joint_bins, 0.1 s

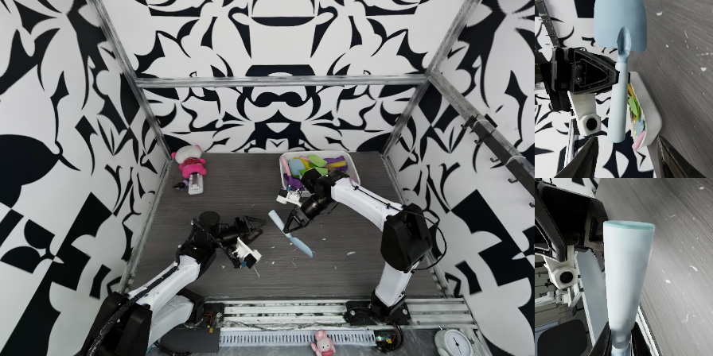R joints 32 106 86 -69 -54 -12, 226 -9 177, -41 71 -58, 48 -37 -80, 18. L joints -23 59 21 22 45 103, 232 81 183, 35 -91 -22, -7 20 -98, 56. Camera -118 63 895, 62 -1 -78, -1 -100 0

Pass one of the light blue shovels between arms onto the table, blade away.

128 128 128 128 128 128 0 130 126 127 124 131 129 146
